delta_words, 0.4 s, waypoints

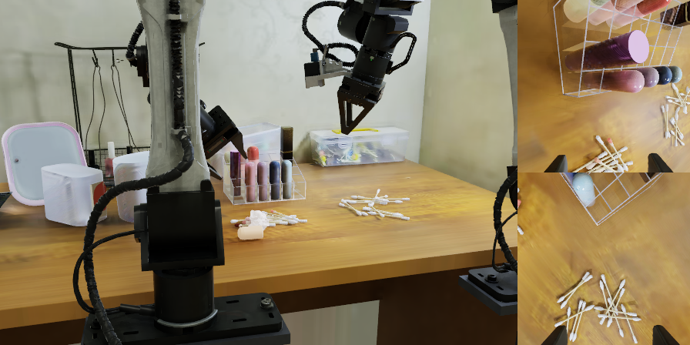R 168 143 921, -27 95 13, 34 -3 94, 55. L -51 202 856, 48 71 51, 77 -62 14, 53. Camera 292, 0 25 97, 100 0 0

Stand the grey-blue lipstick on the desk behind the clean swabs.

R left 39 down 17 away 9 tipnear 1 ccw 12 tipleft 1 close 9 L right 5 down 1 away 6 tipaway 1 cw 1 tipright 1 close 9
